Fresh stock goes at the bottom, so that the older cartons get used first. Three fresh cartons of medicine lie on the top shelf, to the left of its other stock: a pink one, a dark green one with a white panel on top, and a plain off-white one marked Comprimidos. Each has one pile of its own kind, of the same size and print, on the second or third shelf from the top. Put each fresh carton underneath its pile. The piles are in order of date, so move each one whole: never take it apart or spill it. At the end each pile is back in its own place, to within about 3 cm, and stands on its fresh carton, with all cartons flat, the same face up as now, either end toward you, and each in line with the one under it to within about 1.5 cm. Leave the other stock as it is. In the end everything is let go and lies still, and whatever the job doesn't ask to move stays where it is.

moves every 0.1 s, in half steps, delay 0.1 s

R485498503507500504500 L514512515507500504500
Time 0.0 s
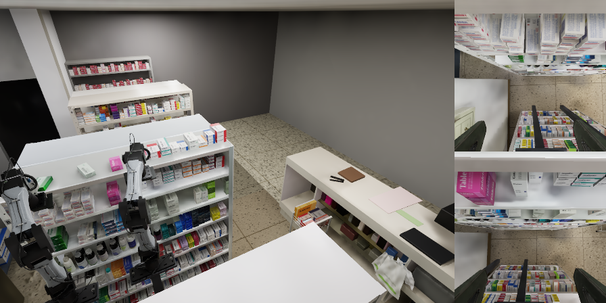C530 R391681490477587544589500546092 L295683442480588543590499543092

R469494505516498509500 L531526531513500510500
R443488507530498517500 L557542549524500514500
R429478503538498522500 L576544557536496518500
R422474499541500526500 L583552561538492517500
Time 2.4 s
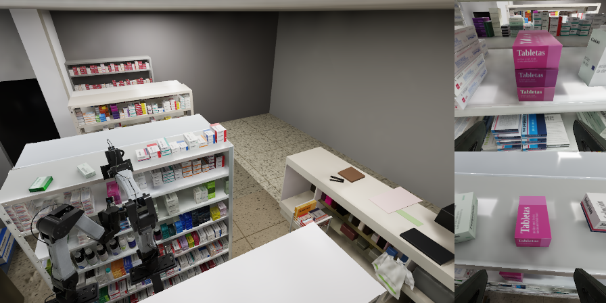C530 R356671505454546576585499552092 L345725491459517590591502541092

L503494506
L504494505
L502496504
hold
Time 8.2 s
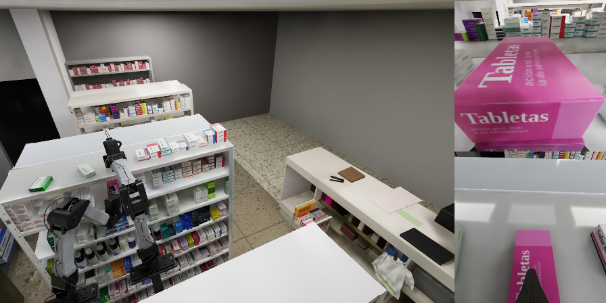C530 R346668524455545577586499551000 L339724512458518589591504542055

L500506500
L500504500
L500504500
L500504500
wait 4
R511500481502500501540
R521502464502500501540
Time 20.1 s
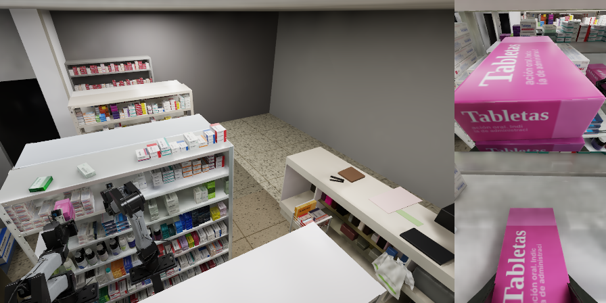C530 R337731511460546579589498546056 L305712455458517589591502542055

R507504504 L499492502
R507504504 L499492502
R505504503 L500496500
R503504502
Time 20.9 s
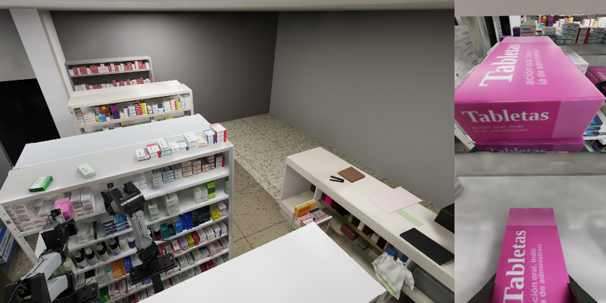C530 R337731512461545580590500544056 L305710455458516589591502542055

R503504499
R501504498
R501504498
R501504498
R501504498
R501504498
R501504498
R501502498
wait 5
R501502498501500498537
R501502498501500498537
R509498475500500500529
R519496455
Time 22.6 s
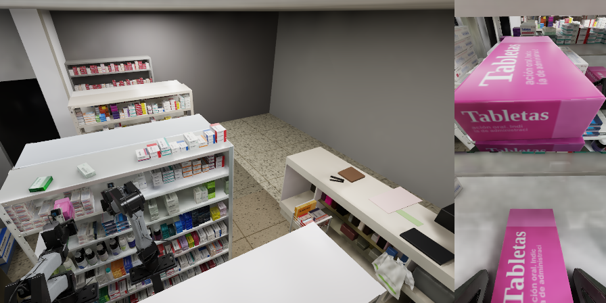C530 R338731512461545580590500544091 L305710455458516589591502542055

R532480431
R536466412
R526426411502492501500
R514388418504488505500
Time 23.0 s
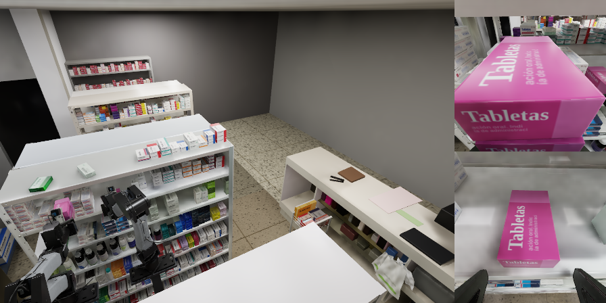C530 R343730501462548579589497545091 L305710455458516589591502542055

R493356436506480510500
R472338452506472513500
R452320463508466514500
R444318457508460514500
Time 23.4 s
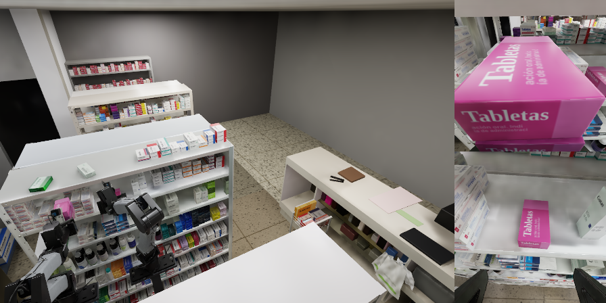C530 R346712491457550575586496552091 L305710455458516589591502542055

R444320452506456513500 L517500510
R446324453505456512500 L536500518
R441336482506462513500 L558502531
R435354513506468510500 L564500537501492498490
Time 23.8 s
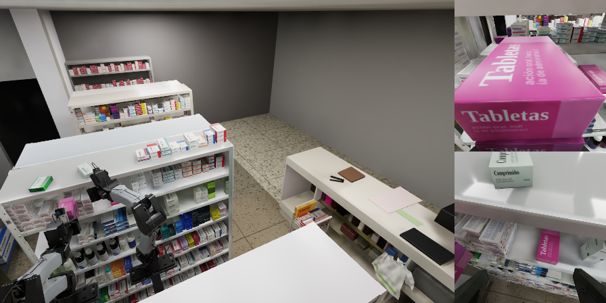C530 R340687486443548567576498565091 L311710458462516591592502538055

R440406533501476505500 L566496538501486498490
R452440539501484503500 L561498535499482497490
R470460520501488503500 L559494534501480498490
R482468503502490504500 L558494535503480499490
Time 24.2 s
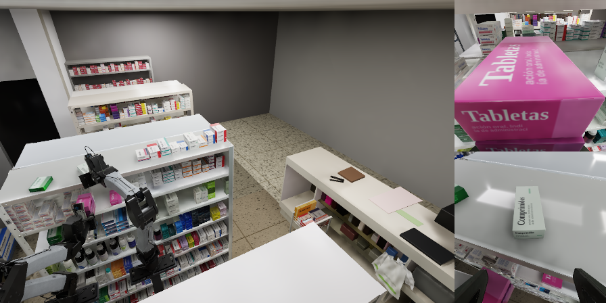C530 R331674492437547562570499571091 L327711466466517593594503534055

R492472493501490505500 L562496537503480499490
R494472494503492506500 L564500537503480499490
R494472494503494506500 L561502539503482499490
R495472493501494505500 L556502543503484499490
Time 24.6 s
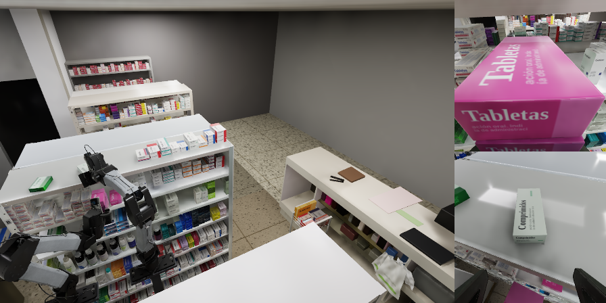C530 R330673493436547561568499573091 L342710474464517592593504536055

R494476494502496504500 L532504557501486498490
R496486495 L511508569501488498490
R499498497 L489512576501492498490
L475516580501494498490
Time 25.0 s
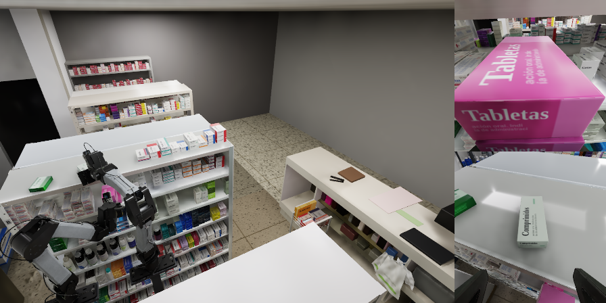C530 R330670493434545560567500574091 L349710484461516591592503539055

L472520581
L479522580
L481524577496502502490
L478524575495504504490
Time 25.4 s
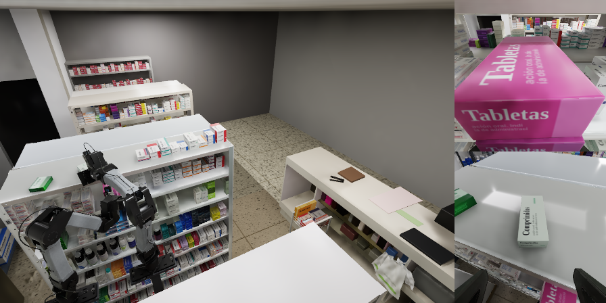C530 R330670492434545560567500574091 L344711497458515589590500543055

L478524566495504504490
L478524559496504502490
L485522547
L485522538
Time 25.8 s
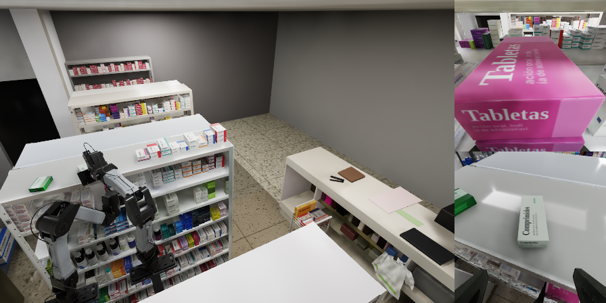C530 R330670492434545560567500574091 L341713508458515589591501542056

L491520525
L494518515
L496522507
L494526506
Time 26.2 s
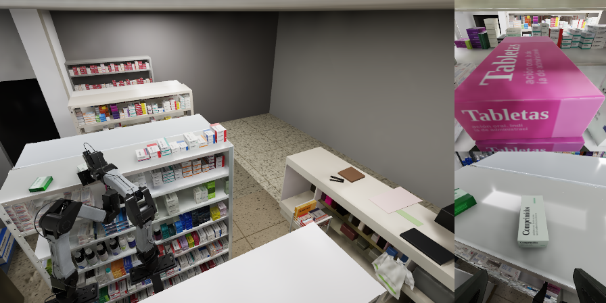C530 R330670492434545560567500574091 L340714511459515590591501541056

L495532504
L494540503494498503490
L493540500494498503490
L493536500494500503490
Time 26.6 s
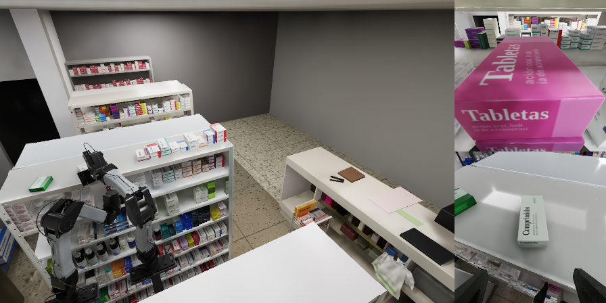C530 R330670492434545560567500574091 L340715512459515590591500541056

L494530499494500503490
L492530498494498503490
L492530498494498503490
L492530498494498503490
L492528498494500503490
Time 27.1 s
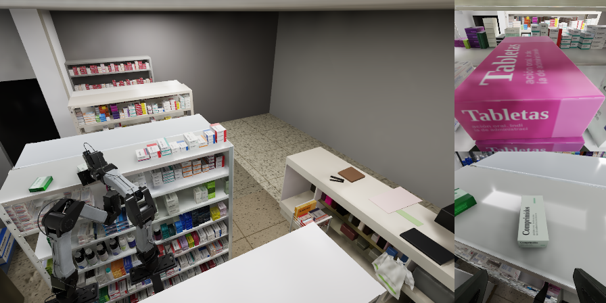C530 R330670492434545560567500574091 L340716512459514590591500541056

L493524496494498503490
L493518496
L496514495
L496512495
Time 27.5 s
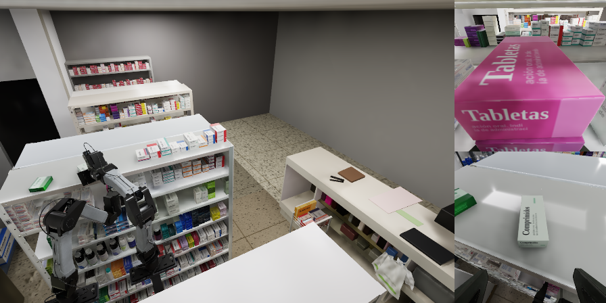C530 R330670492434545560567500574091 L340718512459515590591502541056

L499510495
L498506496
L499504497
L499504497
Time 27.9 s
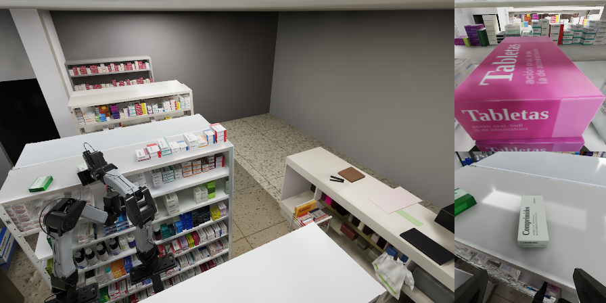C530 R330670492434545560567500574091 L339719512459516590591502541056

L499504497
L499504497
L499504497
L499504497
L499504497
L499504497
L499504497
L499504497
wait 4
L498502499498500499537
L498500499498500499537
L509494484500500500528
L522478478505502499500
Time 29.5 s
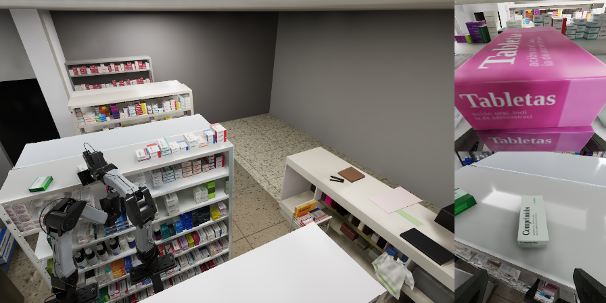C530 R330670492434545560567500574091 L338721511457518588590505543090

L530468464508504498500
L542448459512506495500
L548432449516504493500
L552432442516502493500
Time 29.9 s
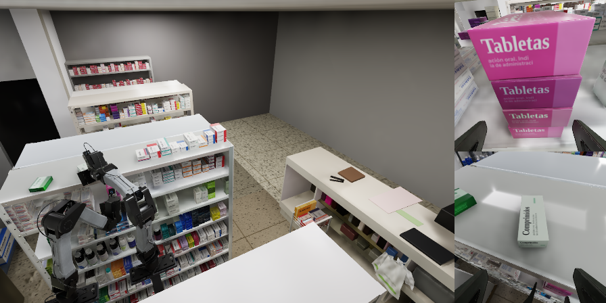C530 R330670492434545560567500574091 L341723503457521588590508543091

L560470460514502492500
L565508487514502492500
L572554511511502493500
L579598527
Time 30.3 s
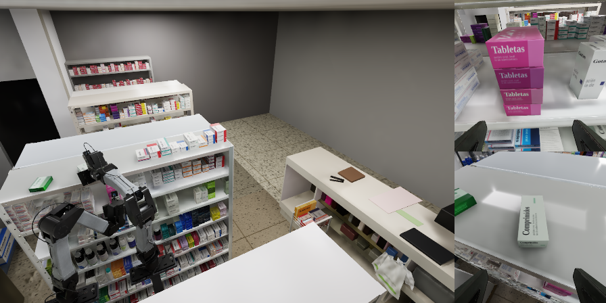C530 R330670492434545560567500574091 L351722497458516589591505542091

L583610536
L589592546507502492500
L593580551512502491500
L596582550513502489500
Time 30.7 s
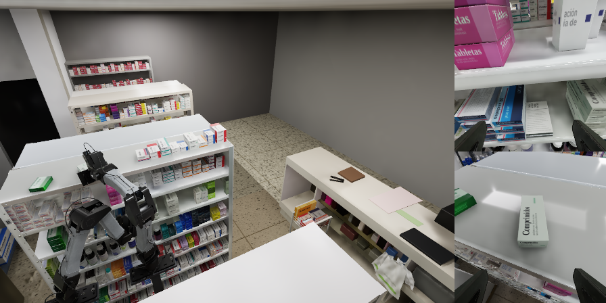C530 R330670492434545560567500574091 L362744500458519589591509541091

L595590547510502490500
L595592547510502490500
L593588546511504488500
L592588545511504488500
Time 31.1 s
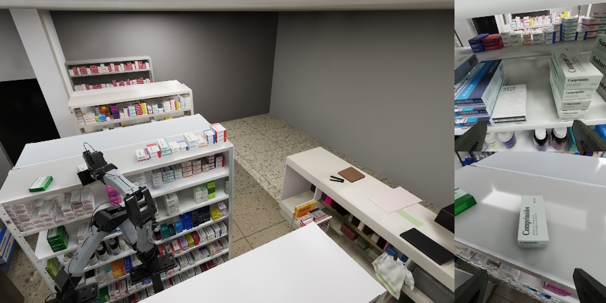C530 R330670492434545560567500574091 L375764506458518589591510541091

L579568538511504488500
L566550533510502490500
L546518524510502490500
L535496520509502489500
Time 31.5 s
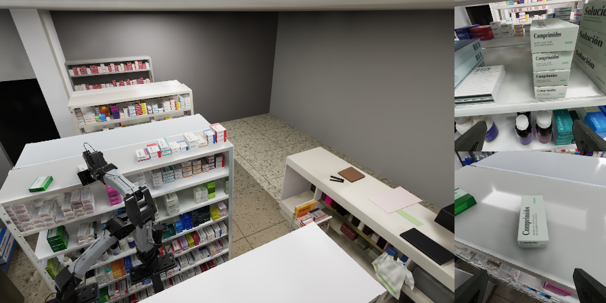C530 R330670492434545560567500574091 L384778510458517589591508541091

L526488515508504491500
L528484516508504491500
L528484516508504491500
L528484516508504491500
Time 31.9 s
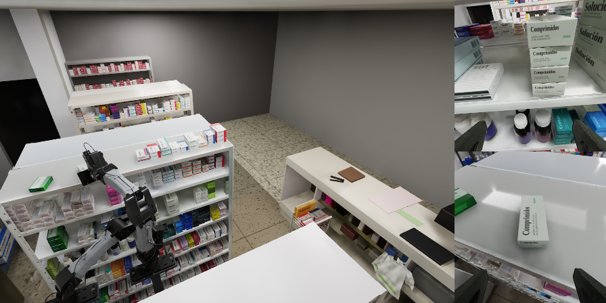C530 R330670492434545560567500574091 L385778510457517589590508542091

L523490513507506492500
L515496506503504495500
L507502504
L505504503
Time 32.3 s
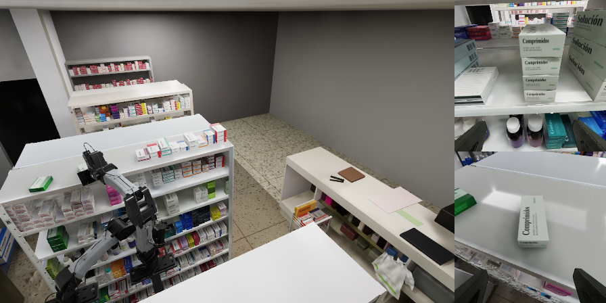C530 R330670492434545560567500574091 L387776512459516590591503541091

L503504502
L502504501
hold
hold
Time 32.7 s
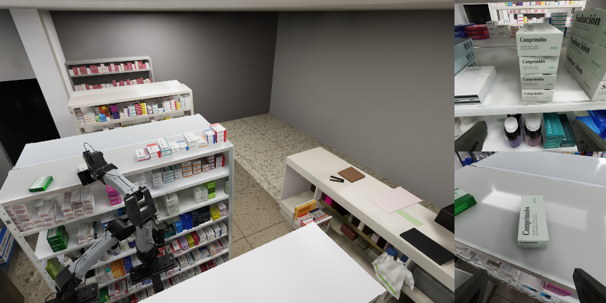C530 R330670492434545560567500574091 L388777512460516590591503540091

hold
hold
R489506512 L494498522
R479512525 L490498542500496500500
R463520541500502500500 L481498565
